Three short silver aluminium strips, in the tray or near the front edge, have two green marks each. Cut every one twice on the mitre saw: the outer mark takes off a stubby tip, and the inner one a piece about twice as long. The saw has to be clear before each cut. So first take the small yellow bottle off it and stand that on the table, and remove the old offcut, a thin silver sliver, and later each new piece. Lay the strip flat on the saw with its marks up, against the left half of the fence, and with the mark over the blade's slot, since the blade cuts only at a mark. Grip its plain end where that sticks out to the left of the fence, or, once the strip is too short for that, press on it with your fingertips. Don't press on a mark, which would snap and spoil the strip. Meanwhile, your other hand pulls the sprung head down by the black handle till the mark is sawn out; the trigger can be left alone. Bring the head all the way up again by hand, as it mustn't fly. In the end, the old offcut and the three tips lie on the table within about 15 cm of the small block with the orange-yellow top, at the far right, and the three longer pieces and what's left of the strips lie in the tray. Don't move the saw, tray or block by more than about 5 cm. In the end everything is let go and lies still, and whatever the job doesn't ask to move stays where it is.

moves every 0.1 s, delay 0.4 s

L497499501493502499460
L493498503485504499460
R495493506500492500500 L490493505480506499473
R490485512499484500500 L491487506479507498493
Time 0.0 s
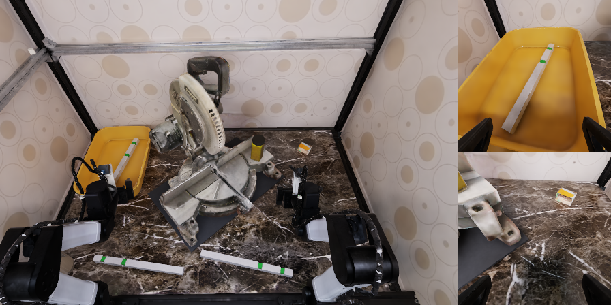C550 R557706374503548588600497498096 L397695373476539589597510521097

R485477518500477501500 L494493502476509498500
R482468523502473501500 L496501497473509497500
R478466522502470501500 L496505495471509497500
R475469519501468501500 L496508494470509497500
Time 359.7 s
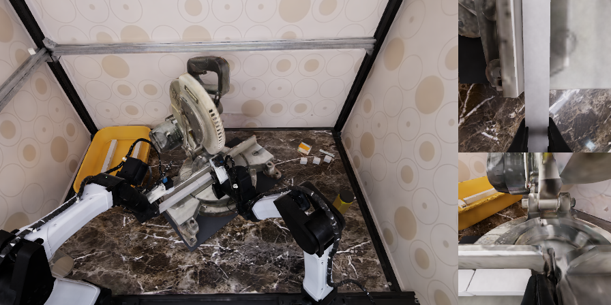C550 R481696380440535572577502564000 L440695342523596518565499424020

L486468478501500495490
L482473481501494495490
L481478486502488495490
R491500493 L484488494501484495490
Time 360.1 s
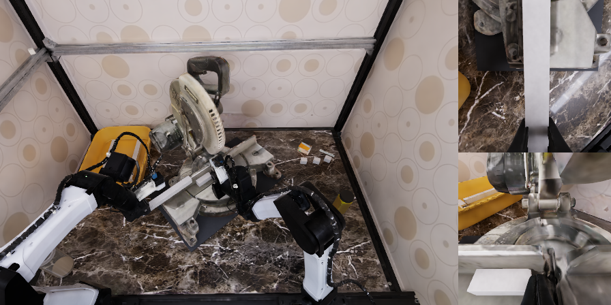C550 R481696380440535572577502564000 L435683338523595522566502425020

R482500485 L487494501500480495490
R474500479 L487497507500478496490
R471500475 L486498510501476497490
R474501477 L485499512501475498490
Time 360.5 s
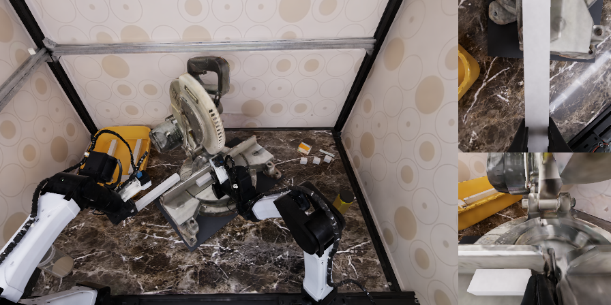C550 R481696380440535572577502564000 L428676333522594525572502431020

R478501480499504501500 L484499514502474498490
R481501483499504501500 L483500517502473498490
R483501485499504501500 L481500521503473498490
R490501492499504501500 L478502530503474499490
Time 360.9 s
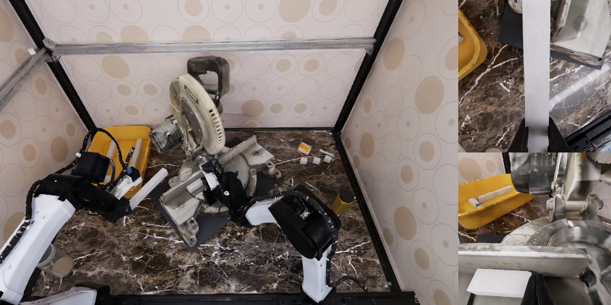C550 R472696372437535570575501567000 L424676334518595527585499447020

R497503498499504500500 L475502538504475499490
R502504501499504500500 L482499533505482499490
R515501495499503500500 L483499536506486499490
R526497487 L484499539506490499490
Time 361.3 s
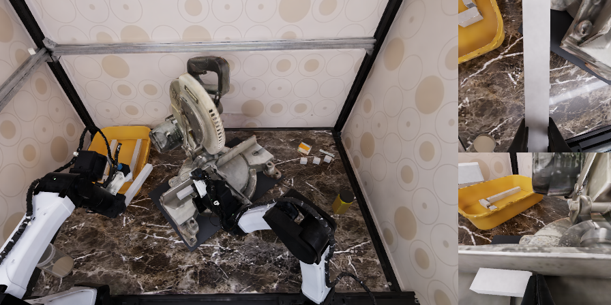C550 R465695366437534570575501567000 L418677338510596528595499469020

R533496482 L483500542506491499490
R538493485 L482502544506493499490
R542495492498503499500 L483502544506495499490
R544500494498503498500 L483501545506496499490
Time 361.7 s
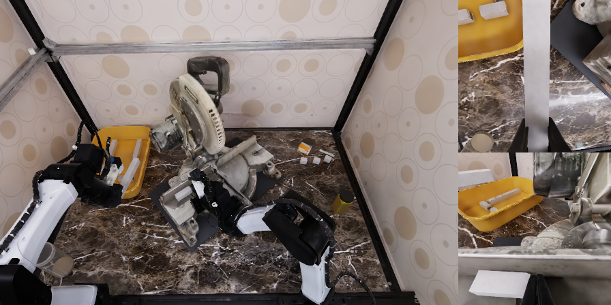C550 R465694365438534571575502566000 L412680346504596527599500487020

R545503494497502496500 L483502547506497499490
R544506495496500495500 L484503545506498499490
R544507496496500495500 L483503545506499500490
R530513495495499495500 L489500533506500499490
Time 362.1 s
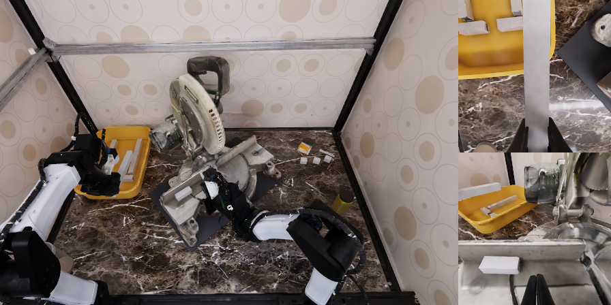C550 R476686362439529574577503563000 L406683358502596527600499495020

R528515493495498494500 L489500533505500499490
R531516494494498494500 L488500535505500499490
R540513494494499494500 L485502542504499499490
R531513495495500495500 L490503530503499499490
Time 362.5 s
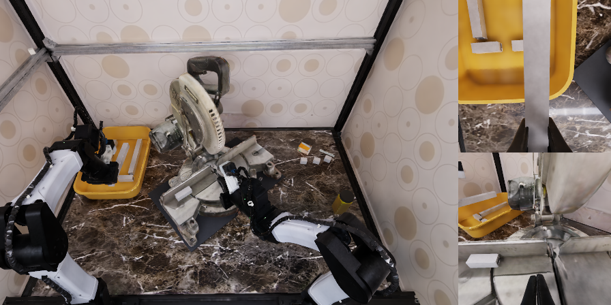C550 R491679363441526577580503560000 L400686370500596527600500498020

R527514495494499496500 L490505529503499498490
R529518497493498495500 L489504530503500498490
R537517499493499495500 L485505539503499499490
R542513504494500496500 L484511538
